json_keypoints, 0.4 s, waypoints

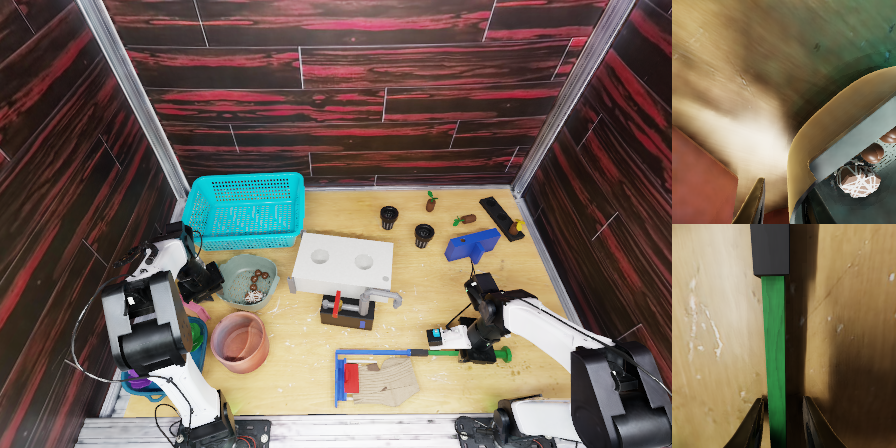R 173 -246 15, -5 18 -98, 100 -4 -6, 27. L 321 376 50, 9 -14 -99, 52 -84 16, 27. Camera -117 52 882, 63 0 -78, -1 -100 -1
{"right": {"points": [180.0, -267.5, 132.7, 149.9, -245.3, 16.2, 196.9, -247.1, 13.3]}, "left": {"points": [310.5, 392.9, 168.0, 333.0, 356.4, 53.4, 308.5, 396.3, 45.8]}}

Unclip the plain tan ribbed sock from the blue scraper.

{"right": {"points": [180.5, -270.6, 164.0, 149.3, -247.6, 47.9, 197.2, -248.8, 44.7]}, "left": {"points": [307.3, 392.9, 181.4, 329.8, 354.6, 67.4, 304.9, 394.8, 59.0]}}
